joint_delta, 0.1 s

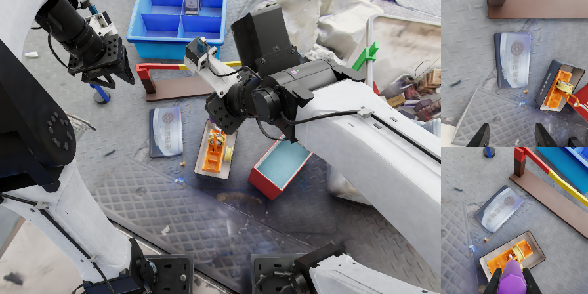R joints 22 80 57 -32 -17 -22, 316 15 259, 41 48 -77, 76 -65 0, 21. L joints 13 119 109 -81 12 7, 395 222 234, 3 -21 -98, 11 -97 21, 44. Camera 56 4 659, 39 0 -92, -1 -100 0

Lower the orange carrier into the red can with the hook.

R501495503497503502484 L500500500500500500501
